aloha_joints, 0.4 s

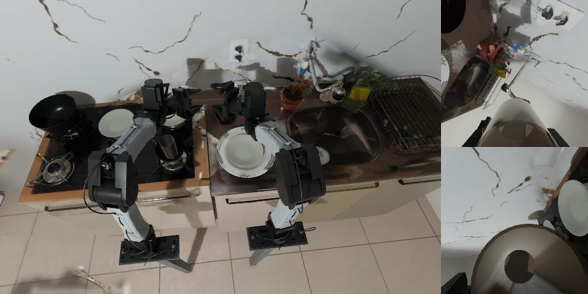R joints 9 93 63 19 -37 91, 458 -55 273, 68 72 -16, -21 -1 -98, 86. L joints -13 103 79 1 44 -99, 469 2 262, 49 -82 -28, 49 0 87, 55. Camera -150 -34 902, 53 -3 -85, -10 -99 -3
[-0.226, 1.803, 1.382, 0.026, 0.763, -1.728, 0.59, 0.158, 1.631, 1.093, 0.334, -0.643, 1.592, 0.93]

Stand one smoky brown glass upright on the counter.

[-0.226, 1.803, 1.382, 0.026, 0.763, -1.728, 0.15, 0.155, 1.665, 1.101, 0.339, -0.632, 1.613, 0.93]
